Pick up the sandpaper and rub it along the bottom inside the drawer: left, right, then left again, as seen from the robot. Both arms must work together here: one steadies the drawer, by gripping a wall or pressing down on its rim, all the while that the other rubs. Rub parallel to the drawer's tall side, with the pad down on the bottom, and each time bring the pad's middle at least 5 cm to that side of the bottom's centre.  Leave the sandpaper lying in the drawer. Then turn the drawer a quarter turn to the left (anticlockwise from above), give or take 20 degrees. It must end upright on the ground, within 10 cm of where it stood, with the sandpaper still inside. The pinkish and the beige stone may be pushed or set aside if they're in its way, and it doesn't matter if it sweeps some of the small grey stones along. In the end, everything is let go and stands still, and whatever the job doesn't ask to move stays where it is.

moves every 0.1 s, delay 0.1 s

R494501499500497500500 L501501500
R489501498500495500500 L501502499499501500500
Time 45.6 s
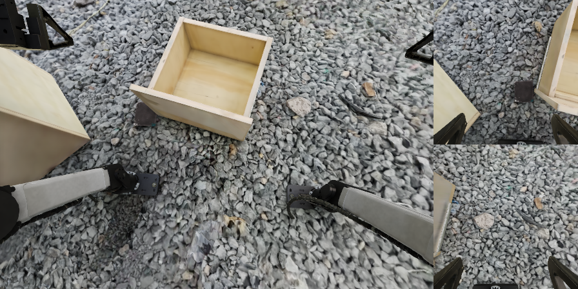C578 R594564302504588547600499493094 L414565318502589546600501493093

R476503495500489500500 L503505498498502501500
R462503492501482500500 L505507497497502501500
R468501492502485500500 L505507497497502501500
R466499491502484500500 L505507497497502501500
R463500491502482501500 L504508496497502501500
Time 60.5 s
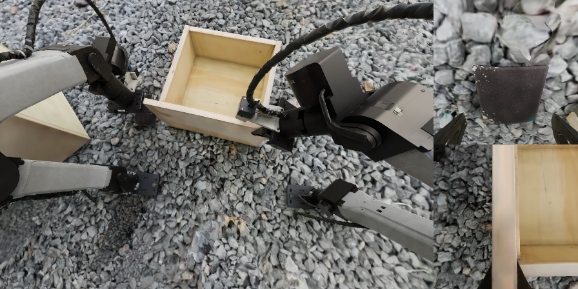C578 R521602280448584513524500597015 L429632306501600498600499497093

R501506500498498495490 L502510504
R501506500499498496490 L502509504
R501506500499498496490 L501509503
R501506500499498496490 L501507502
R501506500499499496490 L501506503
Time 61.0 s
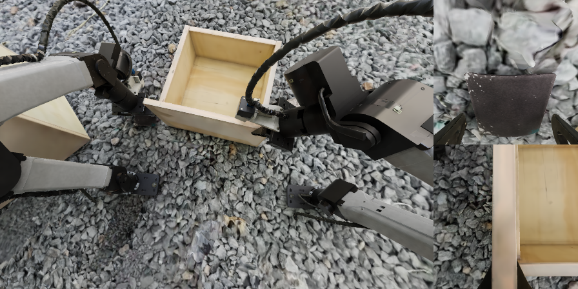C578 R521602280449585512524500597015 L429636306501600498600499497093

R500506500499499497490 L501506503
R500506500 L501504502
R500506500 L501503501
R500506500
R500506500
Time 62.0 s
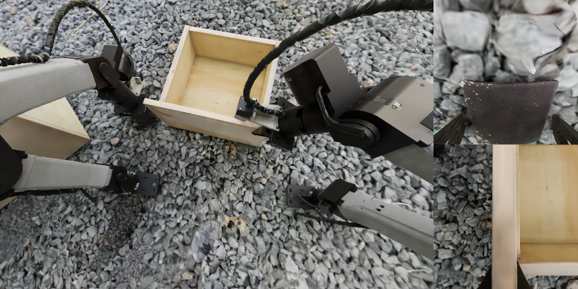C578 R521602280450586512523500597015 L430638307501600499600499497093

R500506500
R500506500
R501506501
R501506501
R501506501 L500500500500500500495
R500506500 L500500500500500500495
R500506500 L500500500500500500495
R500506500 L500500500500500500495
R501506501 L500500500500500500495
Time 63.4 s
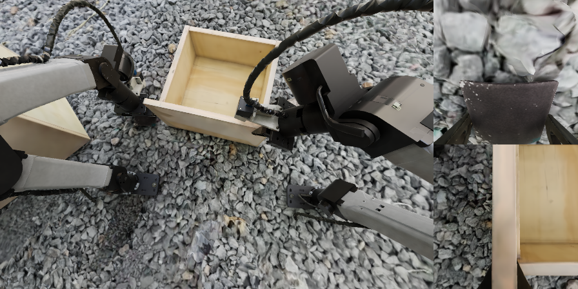C578 R521602280450586512523500597015 L430638307501600499600499497080

R501506500 L500500500500500500495
R501506500 L500500500500500500495
R501506500 L500500500500500500508
R501506500
R501506500
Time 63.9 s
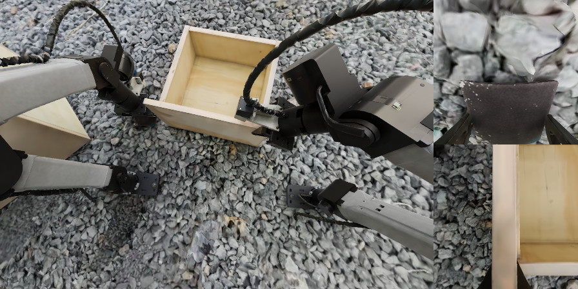C578 R521602280450586512523500597015 L430638307501600499600499497080

R500506500
R500506500
R501506500
R501506501
R501506501
R501506500
R500506500
R500506500
R500506500
R501506501
R501506501 L497493501
R501506501 L494486502
R500506500 L490468507
R500506500 L487449512
R500506500 L492435520
R501506501 L499430521501504501500
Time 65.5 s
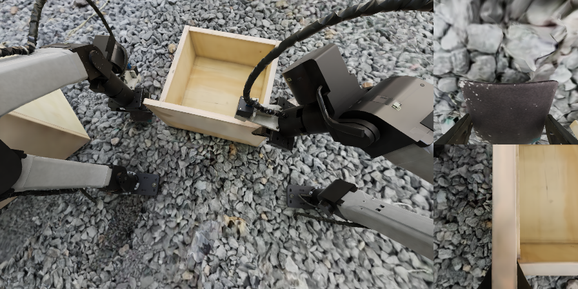C578 R521602280450586512523500597015 L428627312501600500600499499080

R501506501 L508433518498505501500
R501506500 L513438515496505502500
R500506500 L523448512493506502500
R500506500 L530453509492505503500
R501506500 L534465503494503502500
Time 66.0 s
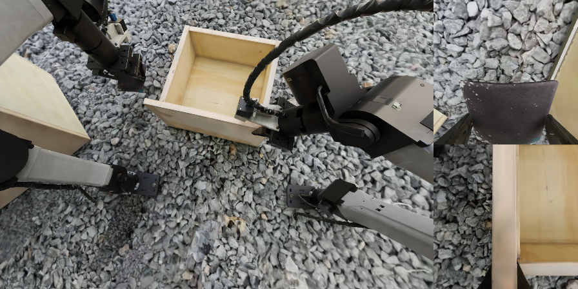C578 R521602280450586512523500597015 L434604324501600504600499492080

R501506501 L535474498497501501500
R501506501 L533483494498500500500
R500506500 L535488496499499500500
R500506500 L538492499501499499500
R500506500 L539495499502499498500
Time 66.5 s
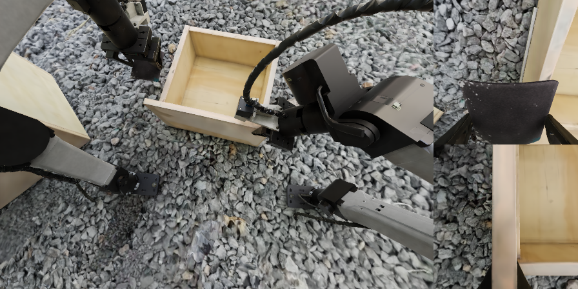C578 R521602280450586512523500597015 L453596326502600503599499486080

R501506500 L540496500503499498500
R501506500 L542495503504499497500
R501506500 L543495505505499497500
R501506500 L544495506505498497500
R500506500 L544495506505498497500
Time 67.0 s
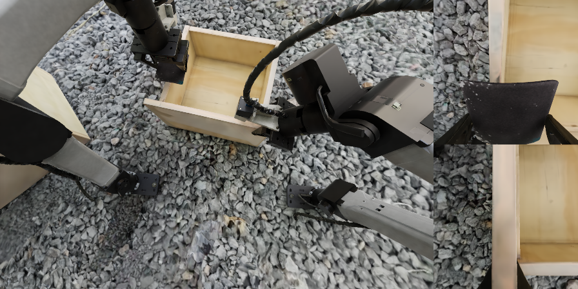C578 R521602280450586512523500597015 L470596323503600505598498483080

R501506500 L543495507506498497500
R501506500 L542499506507499497500
R501506501 L542503506507499497500
R501506500 L541505508507500496500
R500506500 L536514510504500499500
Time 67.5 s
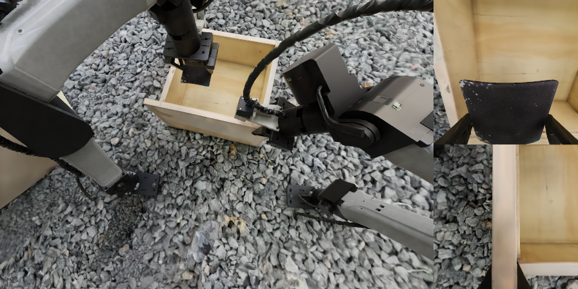C578 R521602280450586512523500597015 L488598322506599509598495480080

R500506500 L531523511501500503500
R501506500 L526528510499500505500
R501506501 L518534508497500506500
R501506501 L510536506496500507500
R500506500 L506535507497500506500
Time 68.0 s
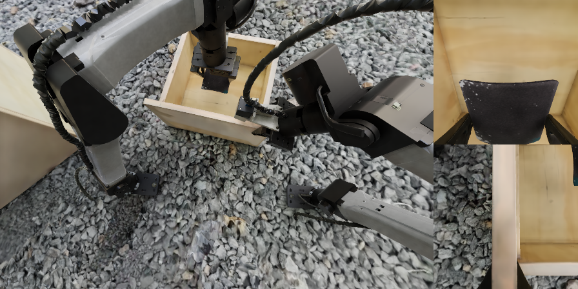C578 R521602280450586512523500597015 L497612323501600503598500478080

R500506500 L506536507498501506500
R500506500 L506534506499501505500
R501506501 L505531505499501504500
R501506501 L502524504499501503500
R500506500 L500521504
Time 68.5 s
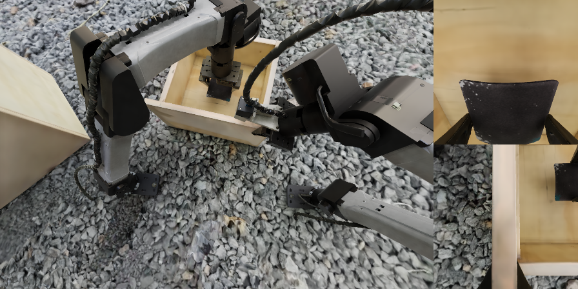C578 R521602280450586512523500597015 L500625324495600499597505477080

R500506500 L499518503
R500506500 L499518503
R501506501 L499514503
R501506500 L499513503
R501506500 L499512503
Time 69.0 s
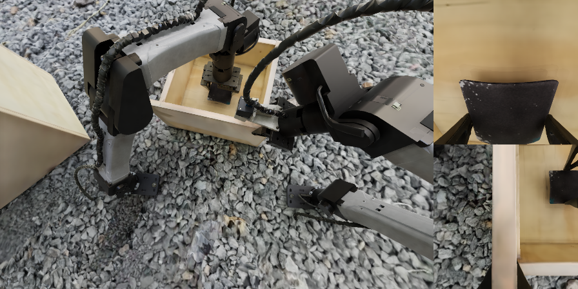C578 R521602280450586512523500597015 L500630324495600499597505477080

R500506500 L498511502
R500506500 L498511502
R500506500 L498512502
R501506501 L498511502
R501506501 L498510502
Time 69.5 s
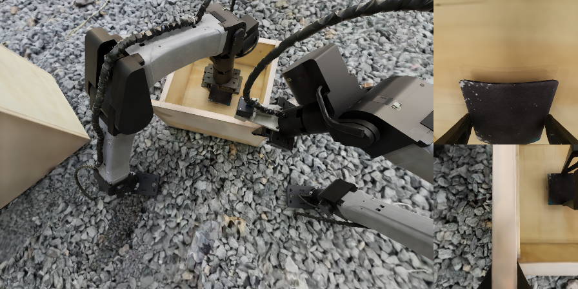C578 R521602280450586512523500597015 L500633324495600499597505477080

R501506500 L498509502
R500506500 L497507501
R500506500 L497506501
R501506500 L497505501
R501506500 L497505501
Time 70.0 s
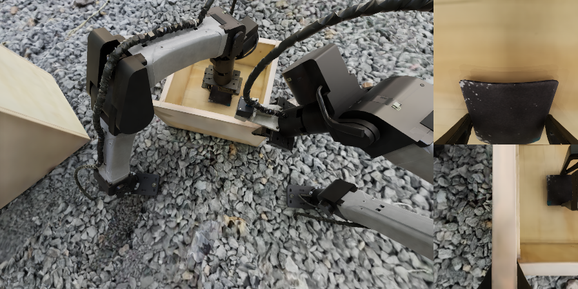C578 R521602280450586512523500597015 L500634325495600499597505477080

R501506500 L497505501
R500506500 L497504501
R500506500 L497503501
R501506500 L498501501
R501506501 L498501501
R501506501
R500506500
R500506500
R500506500
R501506501 L496500501
R501506501 L494500501499500501500
R501506500 L484500503496500502500
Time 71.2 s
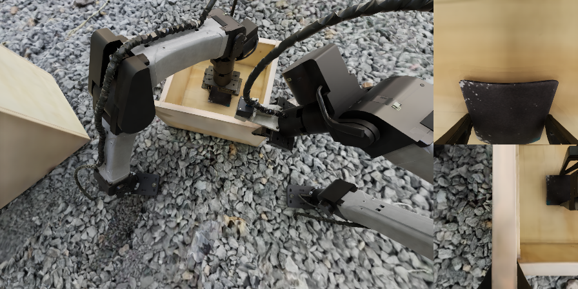C578 R521602280450586512523500597015 L500635325494600499597506477080

R500506500 L475499505494500503500
R500506500 L465498507492499504500
R500506500 L457498508490498505500
R501506500 L457497506491498506500
R501506501 L462497503492499506500
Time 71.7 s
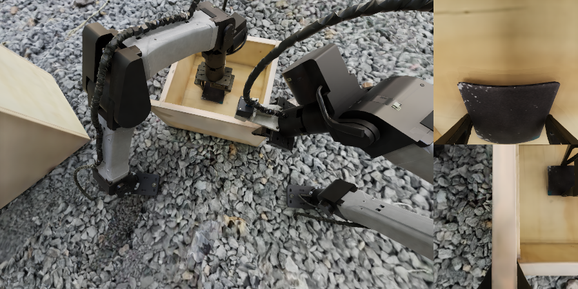C578 R521602280450586512523500597015 L490635329492599493597506477080

R501506501 L473497499492500503500
R500506500 L481498496492501501500
R500506500 L488498495491501496500
R500506500 L493497494489500492500
R501506501 L503497492490500490500
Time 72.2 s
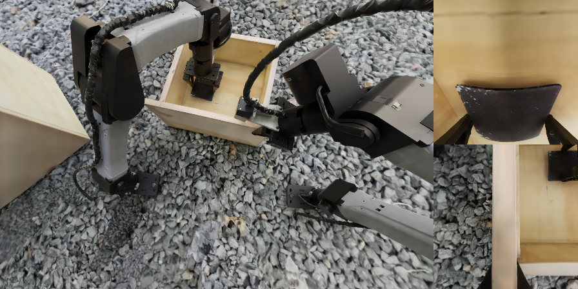C578 R521602280450586512523500597015 L483635331492599487597505476080

R501506500 L513497489491500488500
R501506500 L528497486495500489500
R500506500 L538498484498500490500
R500506500 L547499484502500492500
R500506500 L552499484505499493500
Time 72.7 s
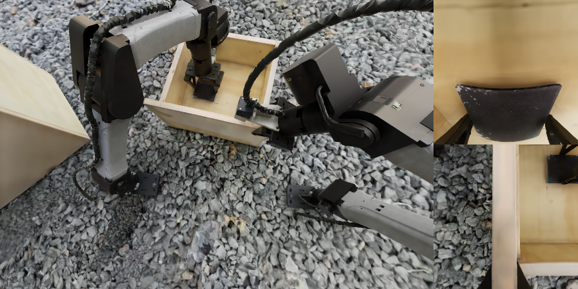C578 R521602280450586512523500597015 L489635328498599485597498475080

R501506501 L552499487508497493500
R501506501 L552498490509496492500
R501506501 L552497492510495491500
R500506500 L554497492510495489500
R500506500 L561497491511497486500
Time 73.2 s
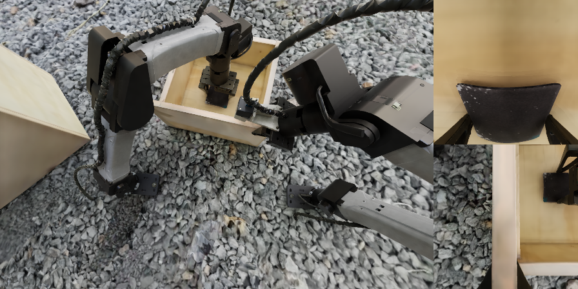C578 R521602280450586512523500597015 L498635323494600494597505476080

R500506500 L566498490510498483500
R501506500 L551497493509498487500
R501506500 L531497499507496492500
R500506500 L516497502508495498500
R500506500 L512496504510496501500
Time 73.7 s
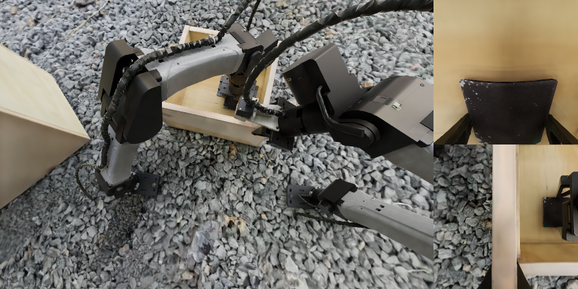C578 R521602280450586512523500597015 L513635319502600505597499474080

R501506501 L505497506510497503500
R501506501 L498497507507498503500
R501506500 L488498509502497503500
R500506500 L477499511497497504500
R500506500 L466499513493497505500
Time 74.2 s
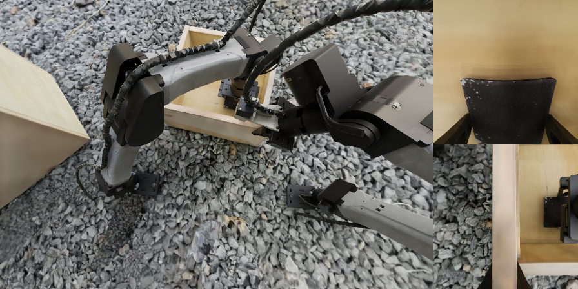C578 R521602280450586512523500597015 L513635319498599511597504474080

R500506500 L455499516489497505500
R501506500 L448499515487498506500
R501506501 L448499510486499506500
R501506501 L462499502489500505500
R500506500 L466498498489501505500
